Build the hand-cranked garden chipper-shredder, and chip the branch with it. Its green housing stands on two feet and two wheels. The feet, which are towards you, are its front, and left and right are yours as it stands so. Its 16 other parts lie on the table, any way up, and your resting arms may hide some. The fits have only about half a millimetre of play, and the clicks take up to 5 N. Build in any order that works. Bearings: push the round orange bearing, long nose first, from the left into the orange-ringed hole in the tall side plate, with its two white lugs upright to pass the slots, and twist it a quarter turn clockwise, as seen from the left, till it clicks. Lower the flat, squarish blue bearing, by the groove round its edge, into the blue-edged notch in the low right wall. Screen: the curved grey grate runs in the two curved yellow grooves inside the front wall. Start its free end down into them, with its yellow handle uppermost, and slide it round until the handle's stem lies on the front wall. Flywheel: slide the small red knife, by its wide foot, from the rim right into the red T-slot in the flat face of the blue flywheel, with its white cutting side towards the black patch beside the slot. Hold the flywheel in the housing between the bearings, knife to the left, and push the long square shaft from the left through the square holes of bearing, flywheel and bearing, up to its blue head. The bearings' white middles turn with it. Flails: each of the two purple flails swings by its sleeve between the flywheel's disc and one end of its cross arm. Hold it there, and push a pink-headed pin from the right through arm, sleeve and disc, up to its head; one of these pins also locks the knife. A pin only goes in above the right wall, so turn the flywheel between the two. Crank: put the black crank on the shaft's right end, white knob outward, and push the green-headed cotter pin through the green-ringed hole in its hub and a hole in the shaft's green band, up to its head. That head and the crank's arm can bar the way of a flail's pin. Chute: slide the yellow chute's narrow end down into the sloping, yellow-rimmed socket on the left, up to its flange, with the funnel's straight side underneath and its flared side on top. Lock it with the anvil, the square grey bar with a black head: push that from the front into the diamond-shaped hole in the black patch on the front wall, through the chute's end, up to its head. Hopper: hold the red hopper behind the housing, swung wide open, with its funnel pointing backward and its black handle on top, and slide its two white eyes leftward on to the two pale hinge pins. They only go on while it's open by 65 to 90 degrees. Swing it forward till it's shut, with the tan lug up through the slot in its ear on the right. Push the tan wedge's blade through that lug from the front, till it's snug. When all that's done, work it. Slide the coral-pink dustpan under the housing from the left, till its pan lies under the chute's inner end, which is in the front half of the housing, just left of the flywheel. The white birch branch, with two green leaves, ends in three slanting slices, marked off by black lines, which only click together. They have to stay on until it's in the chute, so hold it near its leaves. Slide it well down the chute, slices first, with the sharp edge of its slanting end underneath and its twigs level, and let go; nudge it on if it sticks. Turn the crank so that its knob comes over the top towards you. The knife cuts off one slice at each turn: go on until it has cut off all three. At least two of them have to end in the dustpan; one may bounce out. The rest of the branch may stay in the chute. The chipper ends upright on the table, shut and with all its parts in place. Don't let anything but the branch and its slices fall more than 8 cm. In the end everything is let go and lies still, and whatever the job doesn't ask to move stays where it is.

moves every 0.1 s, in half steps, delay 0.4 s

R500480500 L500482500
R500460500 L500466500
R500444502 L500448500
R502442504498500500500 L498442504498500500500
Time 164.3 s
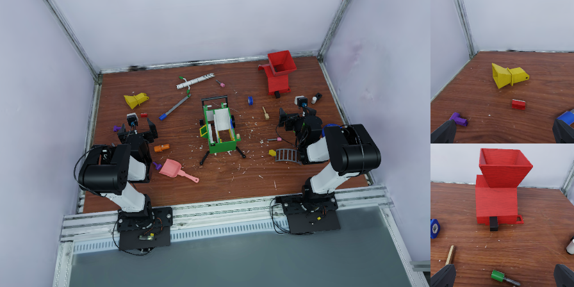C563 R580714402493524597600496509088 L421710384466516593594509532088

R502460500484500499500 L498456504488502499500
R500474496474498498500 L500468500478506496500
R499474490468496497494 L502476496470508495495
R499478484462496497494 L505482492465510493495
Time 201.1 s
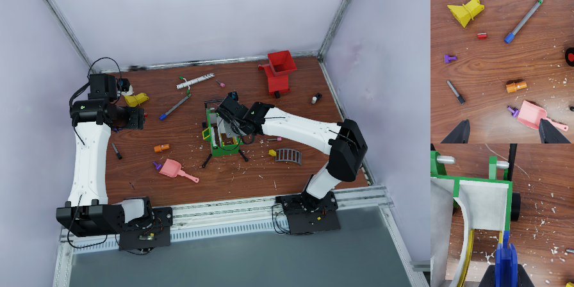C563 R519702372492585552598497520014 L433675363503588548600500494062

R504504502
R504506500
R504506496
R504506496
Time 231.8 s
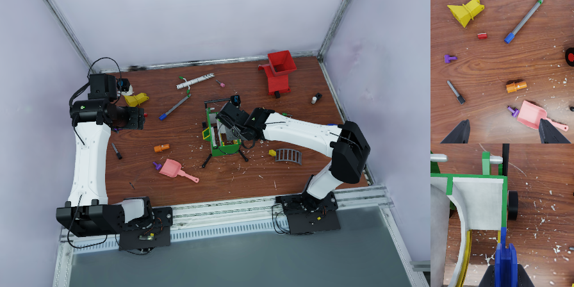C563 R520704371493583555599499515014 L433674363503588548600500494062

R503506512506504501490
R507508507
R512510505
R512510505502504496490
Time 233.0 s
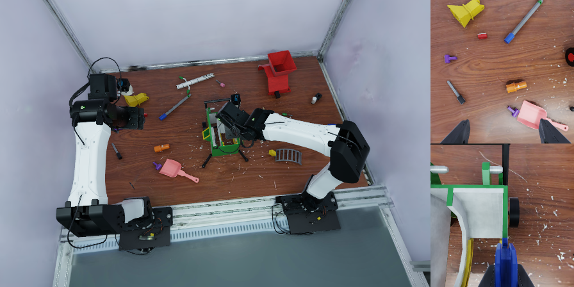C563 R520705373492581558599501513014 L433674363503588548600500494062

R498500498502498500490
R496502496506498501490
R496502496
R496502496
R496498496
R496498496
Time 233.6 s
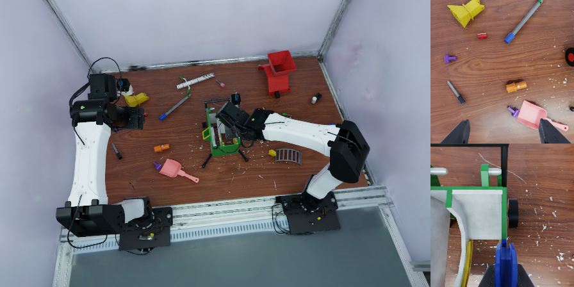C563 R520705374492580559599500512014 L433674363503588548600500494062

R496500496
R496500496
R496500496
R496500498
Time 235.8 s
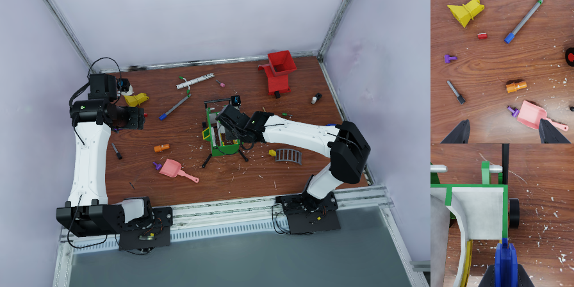C563 R520705373491580560599501513014 L433674363503588548600500494062

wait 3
R500502502498500498490
R500502502496500498490
R500504502
R500506504
R500510504
R500512502
R500514502
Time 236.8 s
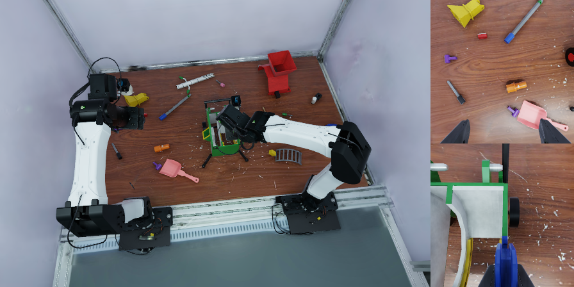C563 R520705373491580559599501513014 L433674363503588548600500494062

R500516502
R500514502
R500514502
R500514502
R500514502
R500514502
R500512502
R500508502
R500504500
hold
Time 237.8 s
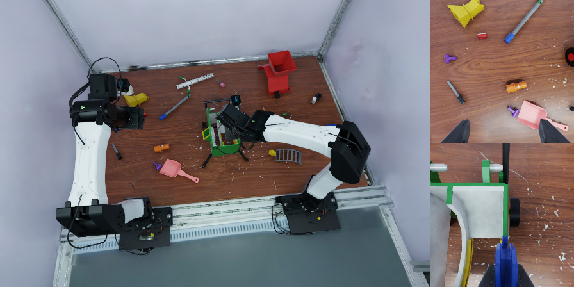C563 R520706373491581559599501513014 L433674363503588548600500494062

hold
hold
R502506500
R502510498
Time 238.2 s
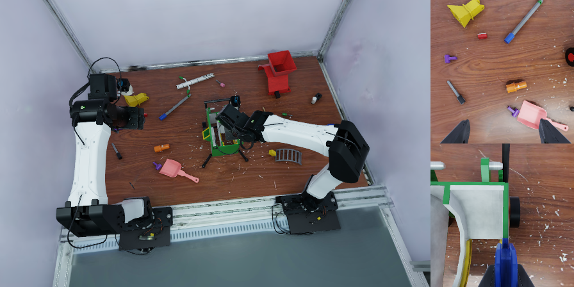C563 R520707373492581558599501513014 L433674363503588548600500494062

R502514498
R502514498498500498490
R502516496
R502518496
R502518496
R502518496
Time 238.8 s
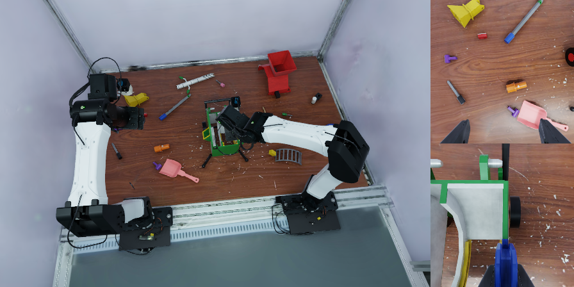C563 R520708373491580559599501513014 L433674363503588548600500494062

R502518496
R502518496
R502518496
R502518496
R504518496
R502518496
R502516496
R502518496
R502518496
R502518496
R502516496
R502510496494500495490
R502502498494498495490
R505506494492498495490
R507512493491498493490
R509516489489498491490
R509522487487498491490
R509520487489498491490
R511520487489498491490
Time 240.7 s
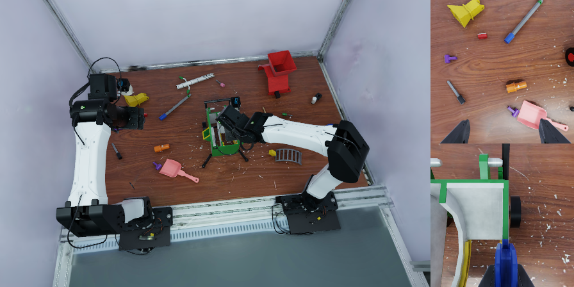C563 R520708373491581558599501513014 L433674363503588548600500494062

R511520487489498491490
R509520487489498491490
R509520487489498491490
R511520487489498491490
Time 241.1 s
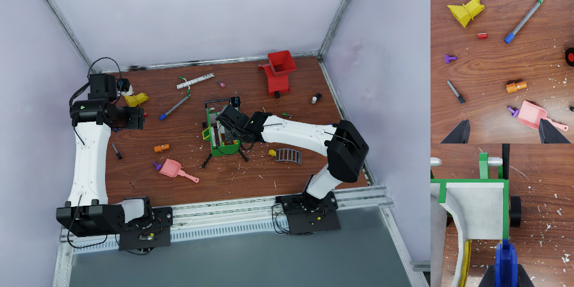C563 R520708373491581558599501513014 L433674363503588548600500494062

R511520487491498491490
R511518489493498493490
R511516489493498493490
R509516491493498493490
R509516491493498493490
R509516491495498493490
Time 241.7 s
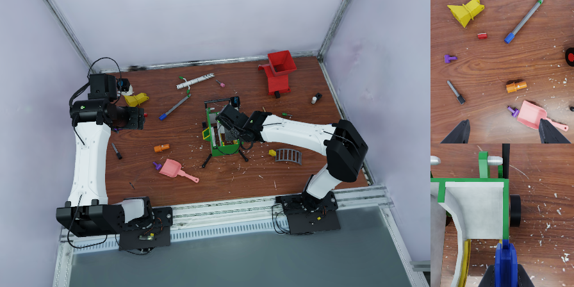C563 R520709373492582557599501513014 L433674363503588548600500494062

R509514491495498493490
R509514491495498493490
R509514491495498493490
R509514491495498493490
R509514491495498493490
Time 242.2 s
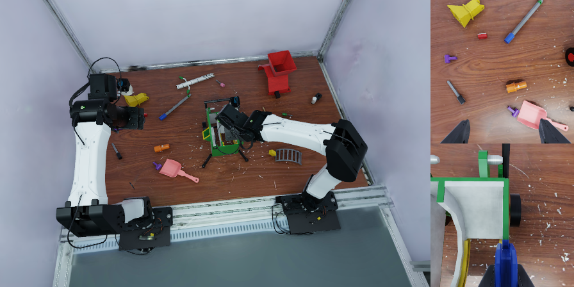C563 R520709373492582556599500513014 L433674363503588548600500494062

R509514491495498493490
R509514491495498493490
R507510491498498496490
R503508492502498498490
R501506494506498501490
R501504494508500501490
R505510492504498498490
R507514491500498496490
R509518487499498494490
R511524485497498492490
R511524485497498492490
R511524485497498492490
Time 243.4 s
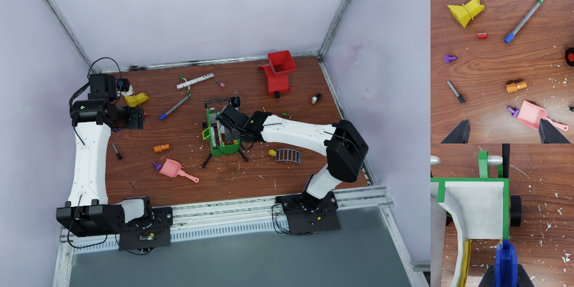C563 R520709373491582557599501513014 L433674363503588548600500494062

R511522485497498492490
R511522485497498492490
R511524485497498492490
R511522485497498494490
R511522485497498494490
R511522485497498492490
R511522485497498492490
R511522485497498492490
R509522485497498492490
R509522485497498494490
R509522487497498494490
R509512485497498494490
R511502485497498492490
R511490487499498492490
R511480487499498494490
R509470487499498494490
R509460485499498494490
R509462487
R509466489
R509474489
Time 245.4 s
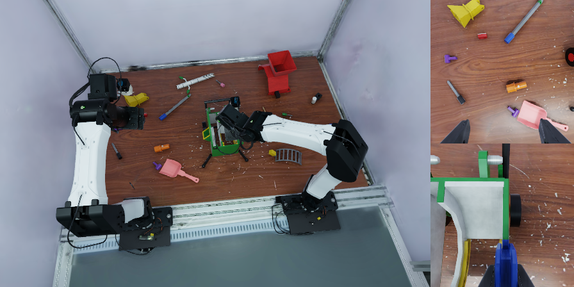C563 R520709373492582556599500513014 L433674363503588548600500494062

R507474489
R507474489
R507474489
R507476491
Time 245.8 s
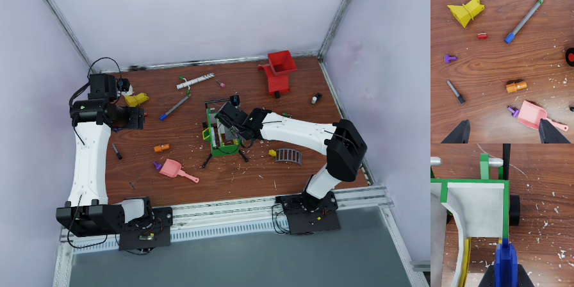C563 R520707373493583555599499513014 L433674363503588548600500494062

R507480491
R506484501
R503486514508504505490
R501488516508504505490
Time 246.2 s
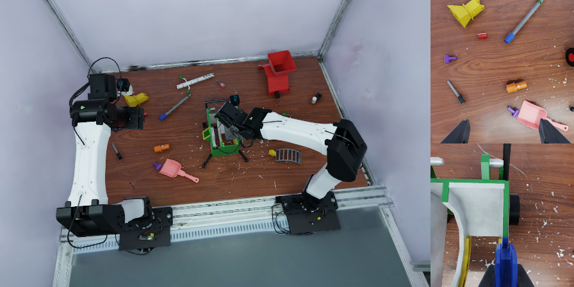C563 R520706371494584554599498515014 L433674363503588548600500494062

R501490516508504505490
R501494516508504503490
R493496513506502505490
R487498509505500507490
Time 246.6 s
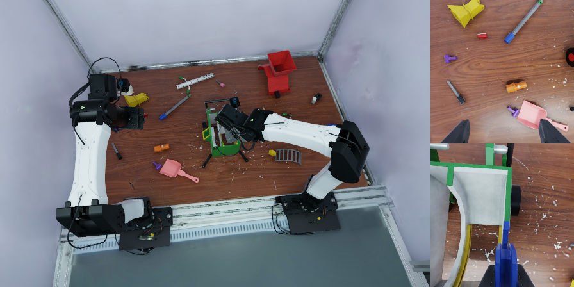C563 R521705369493585553599497517014 L433674363503588548600500494062

R485498507503500506490
R488500505501500506490
R490498503
R492500501
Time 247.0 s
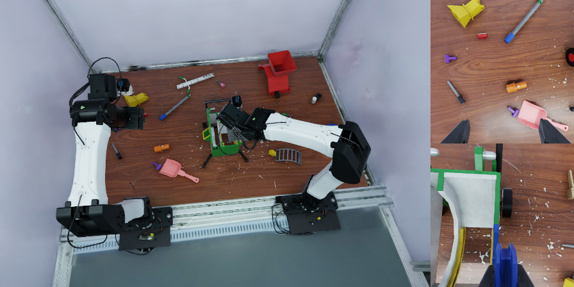C563 R522704370496584555599496514014 L433674363503588548600500494062

R496502500
R496502500
hold
hold
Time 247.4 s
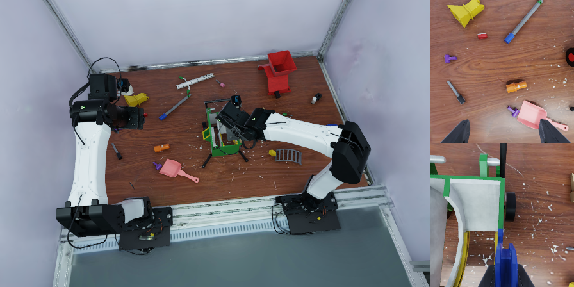C563 R521704371494583556599498514014 L433674363503588548600500494062

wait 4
R498504504500502502490
R497504510502504504490
R495502514506504505490
R493502515505506507490
R495504512506504505490
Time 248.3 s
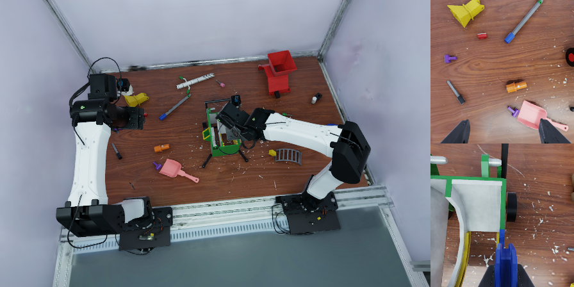C563 R521704371494583556599498515014 L433674363503588548600500494062

R499506508504504502490
R502504504
R506506503
R506506503
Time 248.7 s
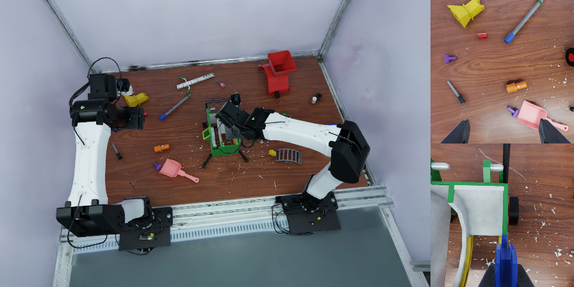C563 R520704373492582557599500514014 L433674363503588548600500494062

R506506503
R506506503
R506506503
R506502503
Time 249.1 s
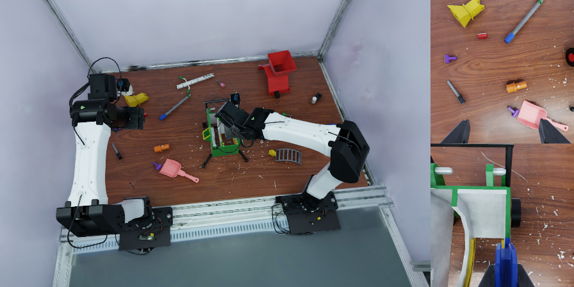C563 R519704373491581557599501513014 L433674363503588548600500494062

R504500502
hold
hold
hold
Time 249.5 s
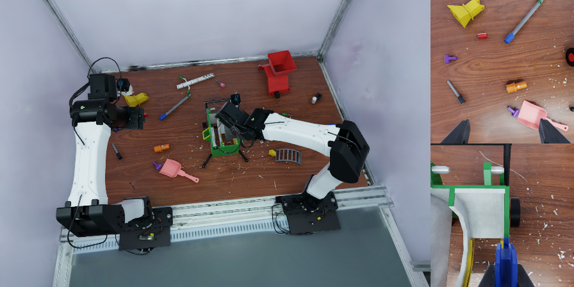C563 R520705373492581558599501512014 L433674363503588548600500494062

hold
R498502498502498500490
R497502494504498500490
R497502494
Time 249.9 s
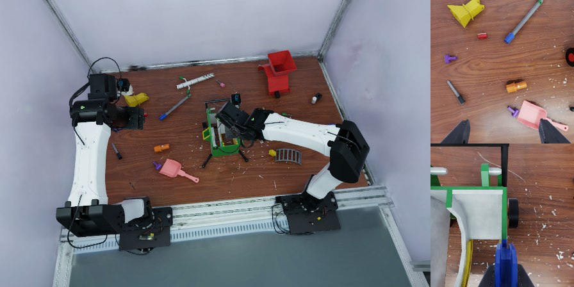C563 R520705373493581558599500512014 L433674363503588548600500494062

R496498496
R496496498
R496498498
R496498498
R494498497
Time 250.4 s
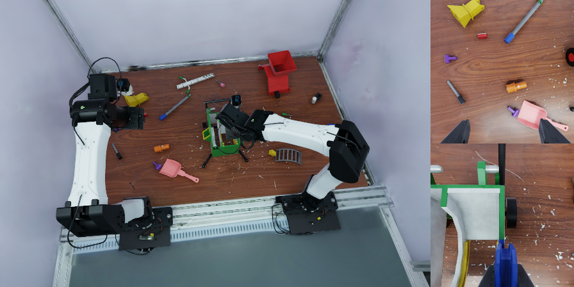C563 R521706373494581559599499512014 L433674363503588548600500494062

R494498495
R494498495
R494498497
R496498498
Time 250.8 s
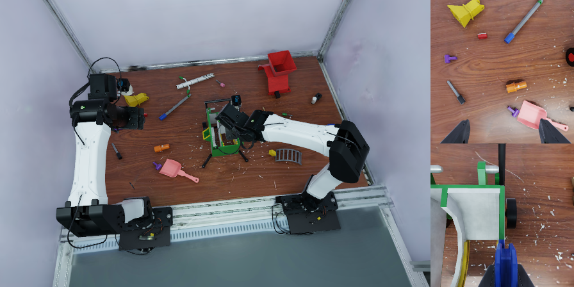C563 R521706373494580559599499512014 L433674363503588548600500494062

R496498498
R496498498
R496498498
R496498498
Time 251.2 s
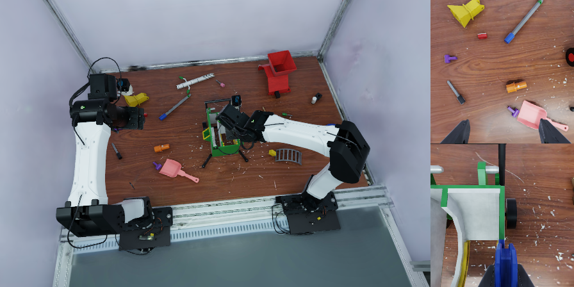C563 R521706373494580560599499512014 L433674363503588548600500494062

R496498498
hold
hold
hold
hold
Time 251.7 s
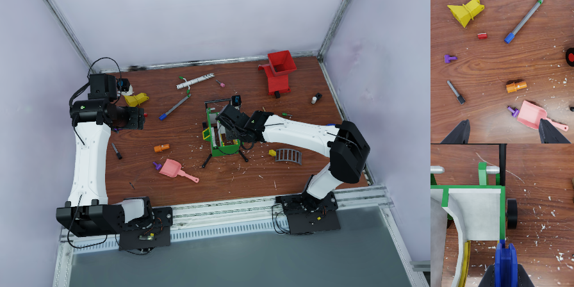C563 R520706373493580560599500512014 L433674363503588548600500494062

hold
R502500498496500500490
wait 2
R504498502
R502496502
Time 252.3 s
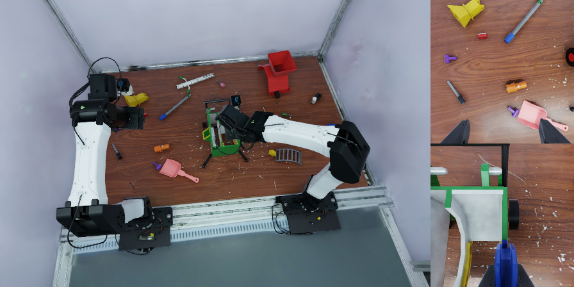C563 R520706373492580560599501512014 L433674363503588548600500494062

R502496502
R500494502
R500496502
R500496502
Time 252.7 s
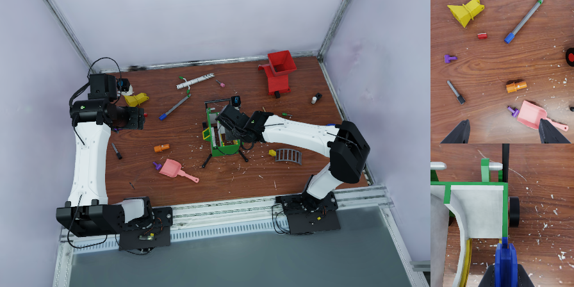C563 R520706373492581559599500513014 L433674363503588548600500494062

hold
hold
R500498502498500502490
R500496504
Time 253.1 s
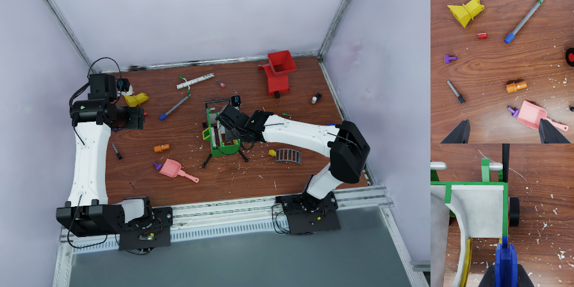C563 R520706373492581558599500513014 L433674363503588548600500494062

R500498504
hold
hold
hold
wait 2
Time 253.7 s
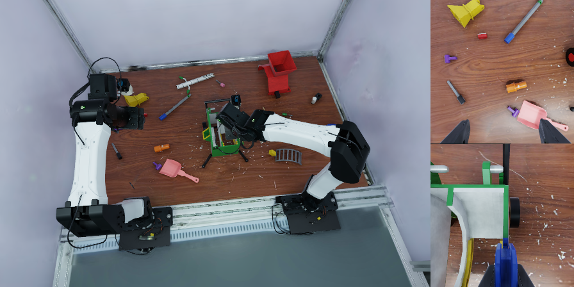C563 R520705373492581558599501512014 L433674363503588548600500494062

hold
hold
R498504498
R498506498502498498490
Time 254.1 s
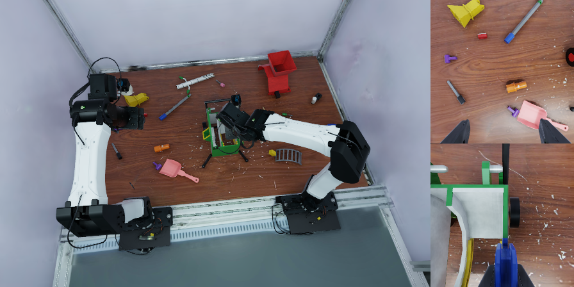C563 R520705373491581558599502512014 L433674363503588548600500494062

R498508496
R498510498
R498510498
R500512498
R500514498
R502516498
R500514498
R500514498
R500512498
R500512498
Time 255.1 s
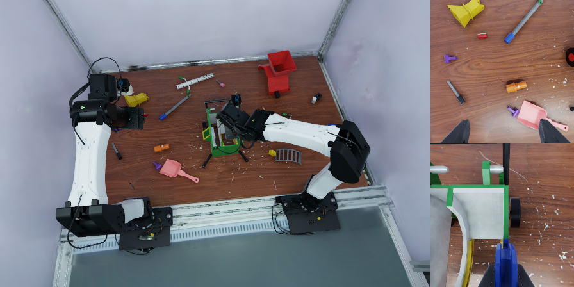C563 R520706373491581558599502512014 L433674363503588548600500494062

R500512498
R502510498
R500506500
hold
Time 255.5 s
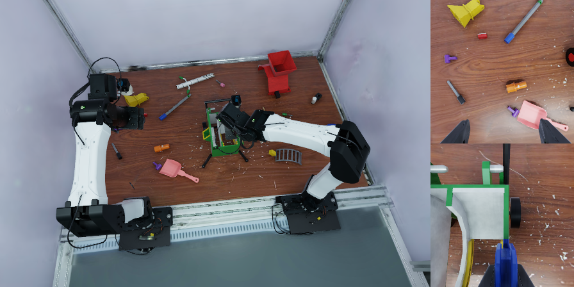C563 R520706373491581558599502512014 L433674363503588548600500494062

hold
hold
R500508498
R502514498
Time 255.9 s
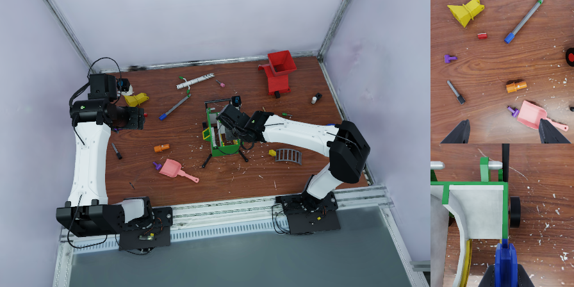C563 R520707373491581558599502513014 L433674363503588548600500494062

R502514498
R502516498498500498490
R502518496
R502518496
R502518496
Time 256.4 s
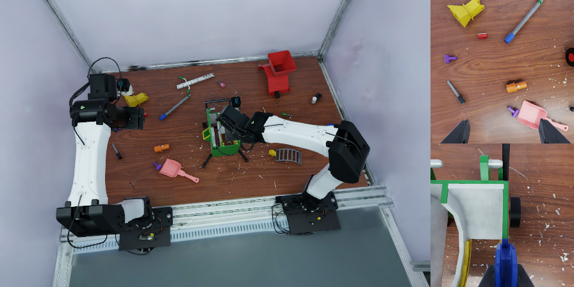C563 R520708373491581559599501513014 L433674363503588548600500494062

R502518496
R502518496
R502518496
R502518496
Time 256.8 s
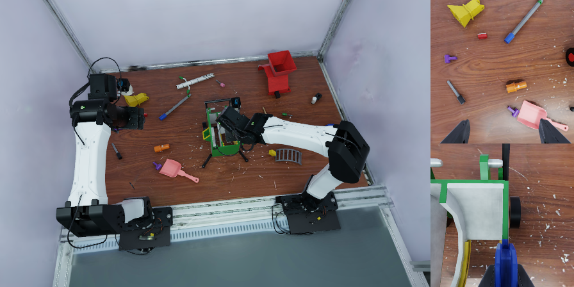C563 R520708373492580559599501513014 L433674363503588548600500494062

R502518496494500497490
R502518496494500497490
R502518496494500497490
R502518496
R502516496
R502518496
R502518496
R502516496
R500510496498500500490
R500504498
R502508496
R505514492496500496490
R507518491494500495490
R509524487493500493490
R509522489493500493490
R509522489491500493490
R509522489491498493490
R509522489491498493490
R509522489491500493490
R509522487491500493490
R509522489491498493490
R509522489493498493490
R509522489493500493490
R509522489492500495490
R509522489491500493490
R509522489491498493490
R509522489491498493490
R509518491492500495490
R509512495492500497490
R506508499492500497490
R502502498492500499490
R503508494490500497490
R505512492488498497490
R505514490488498495490
R507518487486498495490
R509522487484498495490
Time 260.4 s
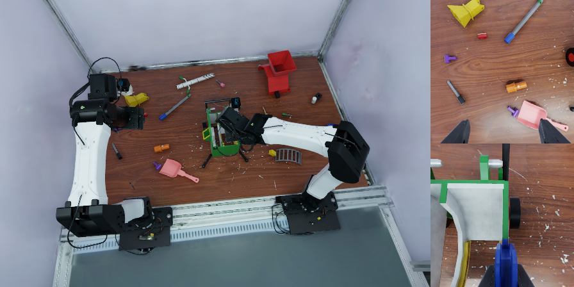C563 R520708373492580560599500513014 L433674363503588548600500494062

R512526483485498493490
R511526485485498493490
R511526485485498493490
R511524485485498493490
R511524485485498493490
R511526485485498493490
R511526485485498493490
R511524485485498493490
R511524485485498493490
R511524485485498493490
R511524485485498493490
R511524485485498493490
R511524485485498493490
R511526485485498493490
R511514485485498493490
R511504485485498493490
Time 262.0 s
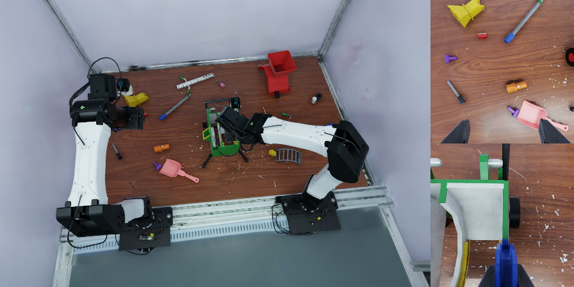C563 R520708373493580560599499513014 L433674363503588548600500494062

R511496485485498493490
R511486485486498495490
R512476483488498495490
R512466483490498497490
R509468485492498497490
R511474487492500497490
R513480487492500497490
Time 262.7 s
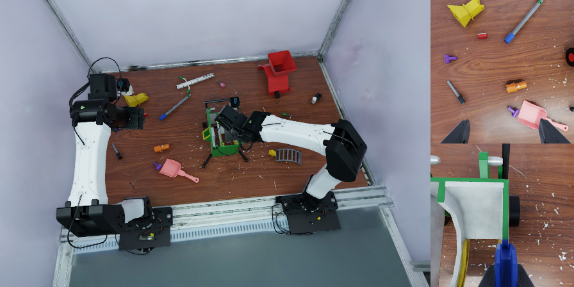C563 R520708373494582557599498513014 L433674363503588548600500494062

R513482487494500499490
R513484489
R511484489
R509484489
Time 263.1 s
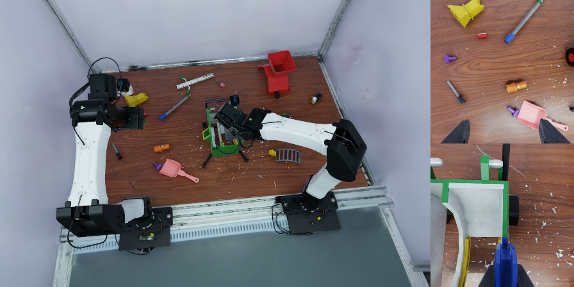C563 R520706373494583556599498513014 L433674363503588548600500494062

R509486491
R508486497
R508486503
R505490507
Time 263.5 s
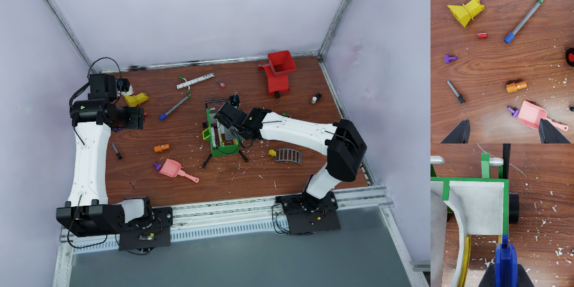C563 R520706371494584553599498514014 L433674363503588548600500494062

R503494506
R495496512
R489496511506502505490
R489496511504500504490
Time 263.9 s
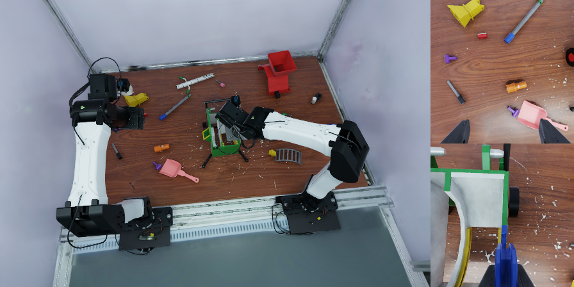C563 R521705370494585552599498515014 L433674363503588548600500494062

R487496509504500504490
R489498507
R491498507
R493500505
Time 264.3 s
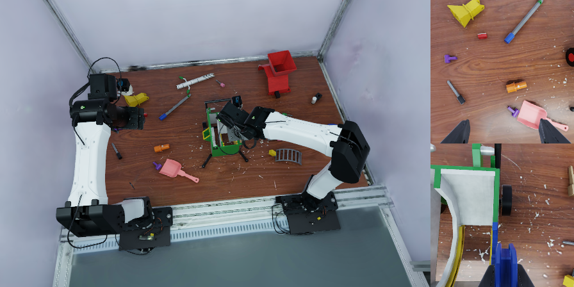C563 R523705370497585552599495514014 L433674363503588548600500494062

R496502502
hold
R500504500
R500504500
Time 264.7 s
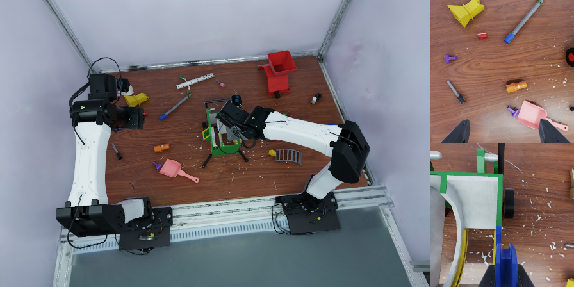C563 R522704371495584554599497514014 L433674363503588548600500494062

hold
hold
hold
hold
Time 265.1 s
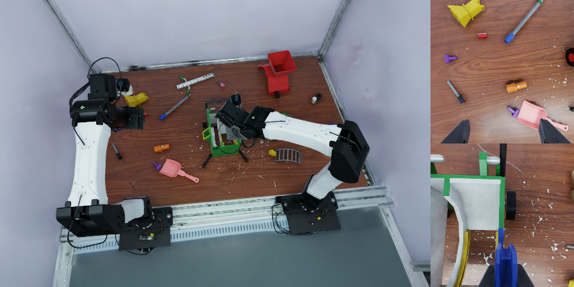C563 R521704371495584554599498514014 L433674363503588548600500494062

R500502502496500502490
R497502508494502503490
R495502510492502503490
R491504507489500505490
R492504499490498503490
R495506493490498503490
R497506490492496501490
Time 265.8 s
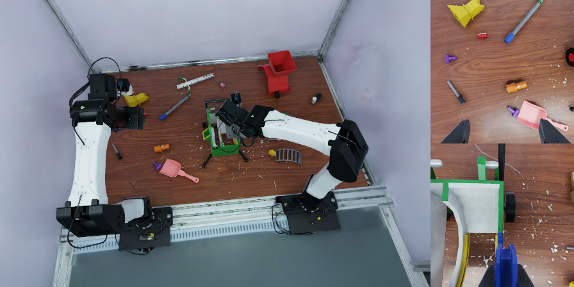C563 R521704373495584554599498512014 L433674363503588548600500494062

R499508490494496501490
R499508490494498499490
R501508490494498499490
R501506492
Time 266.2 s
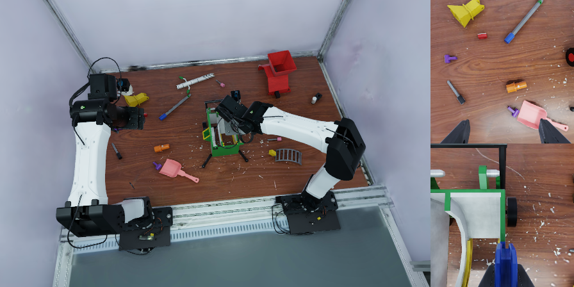C563 R520703374494585553599500511014 L433674363503588548600500494062

R501506494
R500504496
hold
hold
